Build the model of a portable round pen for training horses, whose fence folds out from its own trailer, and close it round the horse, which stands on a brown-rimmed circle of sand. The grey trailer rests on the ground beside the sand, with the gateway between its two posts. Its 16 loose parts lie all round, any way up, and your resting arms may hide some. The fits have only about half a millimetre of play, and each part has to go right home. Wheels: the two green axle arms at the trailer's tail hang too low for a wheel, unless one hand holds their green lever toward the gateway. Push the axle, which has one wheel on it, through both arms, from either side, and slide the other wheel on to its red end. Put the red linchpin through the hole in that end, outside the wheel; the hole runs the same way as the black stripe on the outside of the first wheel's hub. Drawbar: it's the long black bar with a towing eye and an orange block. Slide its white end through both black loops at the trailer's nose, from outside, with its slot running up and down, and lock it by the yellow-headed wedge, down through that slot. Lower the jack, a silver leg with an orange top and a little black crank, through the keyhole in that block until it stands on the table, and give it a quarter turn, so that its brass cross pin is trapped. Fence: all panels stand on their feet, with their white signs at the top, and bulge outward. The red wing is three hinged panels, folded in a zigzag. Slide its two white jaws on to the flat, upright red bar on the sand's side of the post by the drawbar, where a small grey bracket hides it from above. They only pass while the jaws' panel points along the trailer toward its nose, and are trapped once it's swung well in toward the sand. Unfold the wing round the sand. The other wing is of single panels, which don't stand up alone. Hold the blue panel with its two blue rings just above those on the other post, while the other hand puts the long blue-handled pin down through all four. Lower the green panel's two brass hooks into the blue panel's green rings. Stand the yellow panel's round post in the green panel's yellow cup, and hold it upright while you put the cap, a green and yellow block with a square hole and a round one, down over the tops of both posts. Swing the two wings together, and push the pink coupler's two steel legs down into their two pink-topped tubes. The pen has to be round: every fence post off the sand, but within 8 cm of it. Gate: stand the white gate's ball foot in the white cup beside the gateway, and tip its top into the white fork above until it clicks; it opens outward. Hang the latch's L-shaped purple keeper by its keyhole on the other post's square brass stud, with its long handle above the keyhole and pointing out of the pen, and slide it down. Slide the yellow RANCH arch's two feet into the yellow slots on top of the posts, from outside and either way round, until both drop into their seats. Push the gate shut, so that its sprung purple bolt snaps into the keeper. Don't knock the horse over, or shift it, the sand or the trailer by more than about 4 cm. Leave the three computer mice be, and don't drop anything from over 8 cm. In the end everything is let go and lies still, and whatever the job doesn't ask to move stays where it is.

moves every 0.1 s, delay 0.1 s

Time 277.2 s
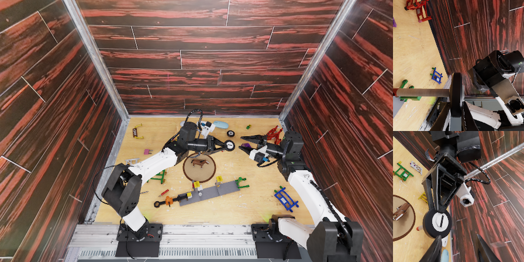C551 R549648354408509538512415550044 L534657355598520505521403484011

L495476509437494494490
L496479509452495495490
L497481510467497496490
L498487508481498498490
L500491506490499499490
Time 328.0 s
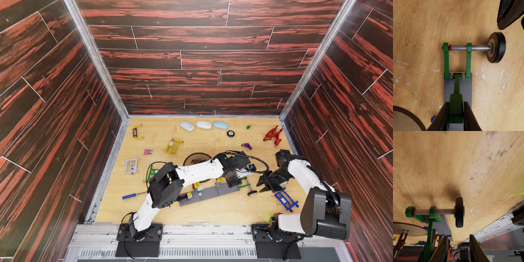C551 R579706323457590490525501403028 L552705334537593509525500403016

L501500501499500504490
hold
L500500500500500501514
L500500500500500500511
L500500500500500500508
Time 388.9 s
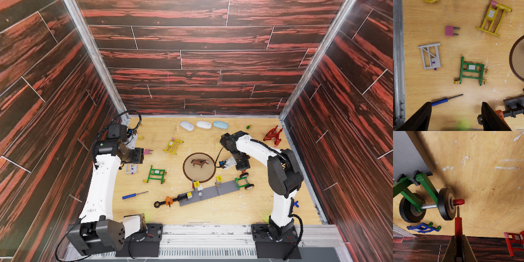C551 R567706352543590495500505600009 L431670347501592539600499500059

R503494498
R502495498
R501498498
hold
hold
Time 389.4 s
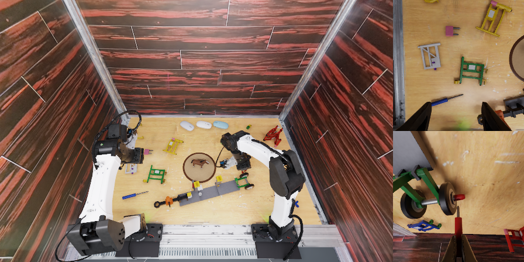C551 R568704351544590496500504600009 L431670347501592539600499500059

hold
hold
R499499496502517503492
R498497491505534507492
R496492489506552510492
R495488490508564512492
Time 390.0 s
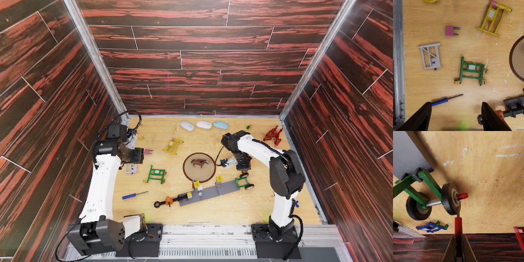C551 R569704350542590491517502599009 L431670347501592539600499500059

R493483491507570512492
R490481491506572511492
R487480494504573510492
R485479497502574510492
R485484500500574509492
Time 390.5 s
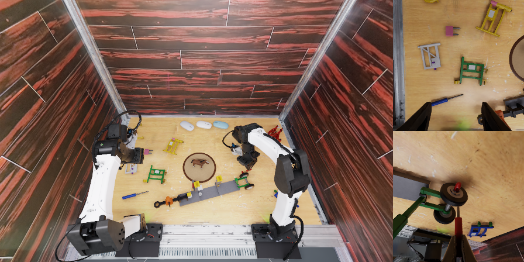C551 R569699347518595474585499553009 L431670347501592539600499500059

R485488503498574509492
R484493505494573508492
R484495508492573508492
R485497510489571508492
R486498512487569508492
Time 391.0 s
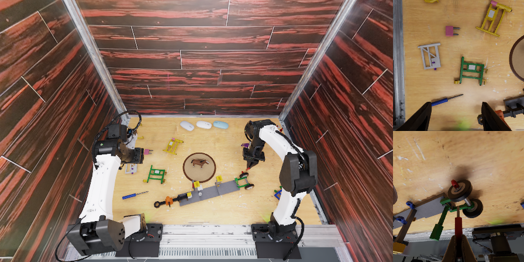C551 R568696347486594468594503466009 L431670347501592539600499500059

R488502514488560508492
R491504516489551507492
R493512515494535506492
R496519514498521505492
R496522509500511504492
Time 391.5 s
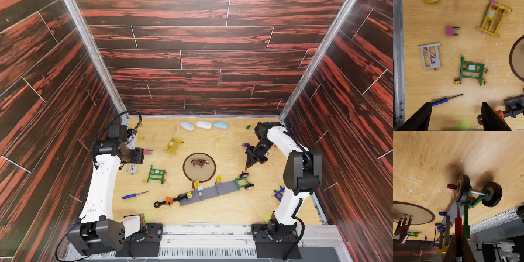C551 R567698349463588471555496417009 L431670347501592539600499500059

R497520506500505504492
R497514507501503504492
R497509507501502503492
R497507506501501503492
R497506506500501503492
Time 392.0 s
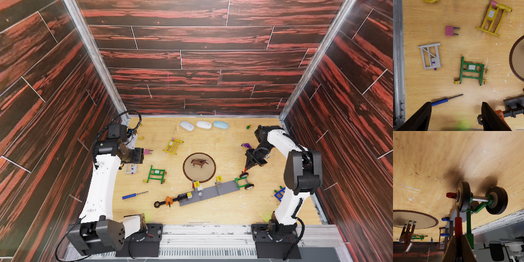C551 R568702349461588473550495414009 L431670347501592539600499500059

R497506505500501503492
R497506505500501503492
R497506505
R498505503
R499503502
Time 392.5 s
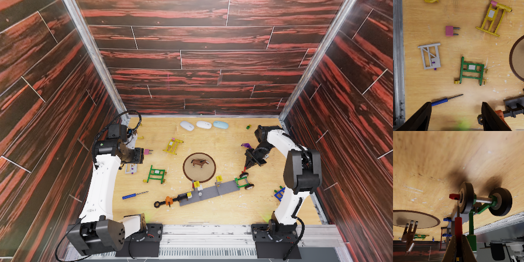C551 R567704350459587473550497413009 L431670347501592539600499500059

hold
hold
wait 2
R500501500500500501492
R501502500499500502492
R502503500499500503492
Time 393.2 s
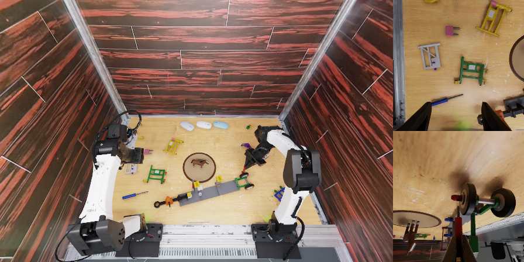C551 R567704351458587473549497413009 L431670347501592539600499500059

R502503500499499504492
R501503499499499504492
R500502499499499504492
R500502499499499504492
R500502499499499505492
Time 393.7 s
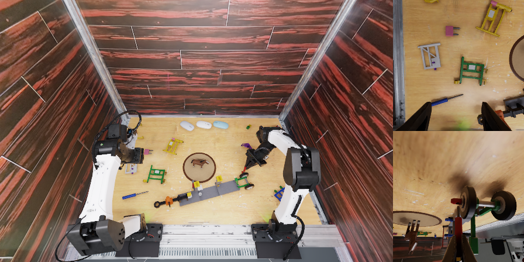C551 R568705351454584472548498413009 L431670347501592539600499500059

R500501499499499504492
hold
R499499498
R499498498
R499499498
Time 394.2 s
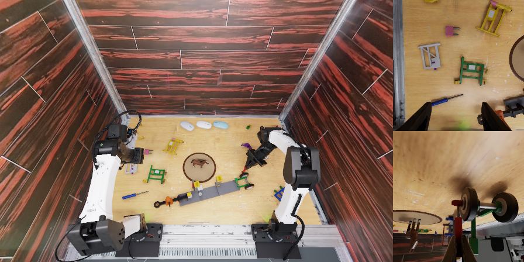C551 R568706351451583472549499413009 L431670347501592539600499500059

R500499498
R500499498
R500499498
hold
hold
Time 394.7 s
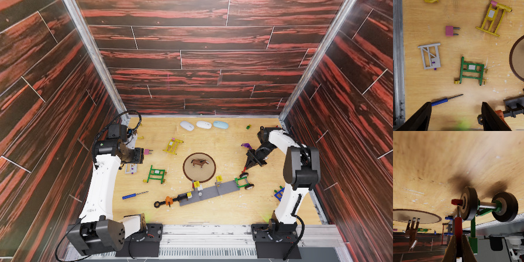C551 R568706351451582472549499413009 L431670347501592539600499500059

R499499499
R499499499500499499492
hold
hold
hold
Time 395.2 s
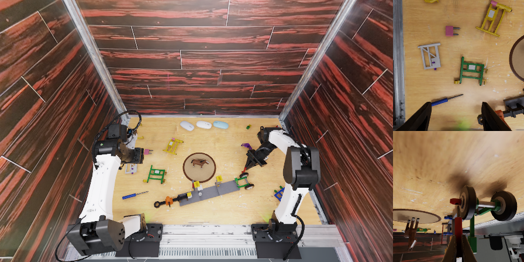C551 R568706351451582471549498413009 L431670347501592539600499500059

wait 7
R501500501
R500501501
R500501501
R500502502
R500502502
R500503502
R500504502
R500505502
R500505502
R500506501
R500506502
R500506502
R500505501
R500505501
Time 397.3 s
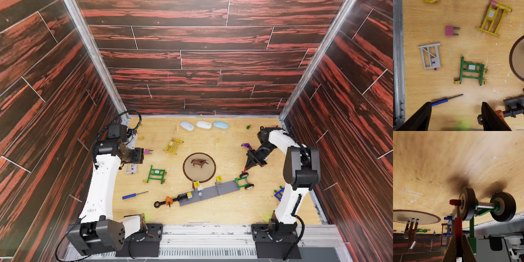C551 R568706351452583471549498413009 L431670347501592539600499500059

R500505500
R500504500
R500503499
hold
hold
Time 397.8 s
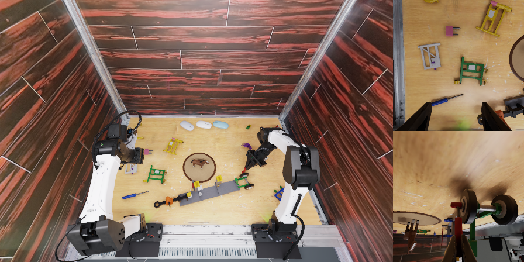C551 R568707351452583471549499413009 L431670347501592539600499500059

R500501500501500500492
R500502500
R500504501
R500505502
R500506502
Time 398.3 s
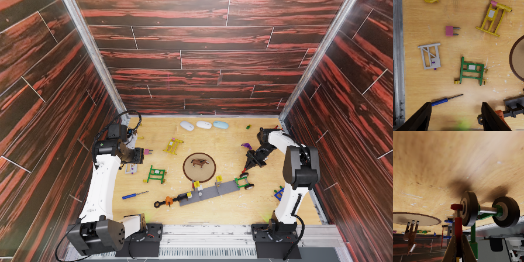C551 R568708351451583472549499413009 L431670347501592539600499500059

R500507502
R500508502
R500508502
R500506502
R500504502
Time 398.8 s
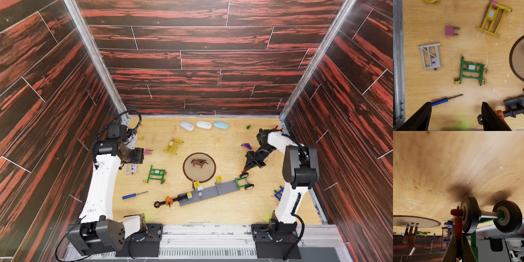C551 R568710351451583471549499413009 L431670347501592539600499500059

R500503502
R500502502
R500502502
R500502502
R500502502
R500502502
R500502502
R500501502
R500501502
R500501502
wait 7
R500500501
R500499499
R500499499500500500518
R500499499500500500518
R500499499500500500514
